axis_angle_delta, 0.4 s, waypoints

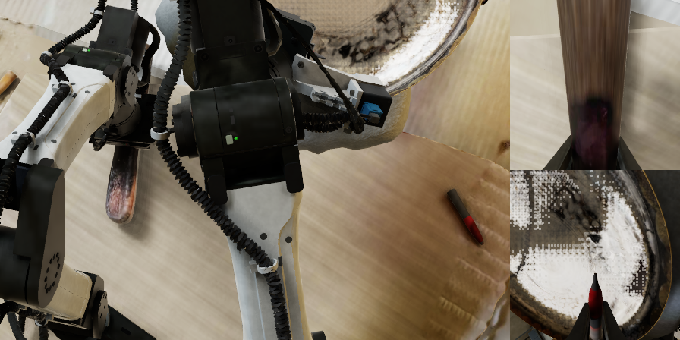R 343 81 365, 63 11 -77, -75 -19 -64, 12. L 243 260 29, 3 2 -100, 47 -88 -1, 34. Camera 76 -63 1058, 21 14 -97, 56 -83 0

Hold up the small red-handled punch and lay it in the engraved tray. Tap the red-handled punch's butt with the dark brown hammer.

right position: 0.0 0.1 -0.3; rotation: -0.58 0.81 0.12 0.4; gripper: 0.0
left position: 0.0 0.0 0.0; gripper: 0.0
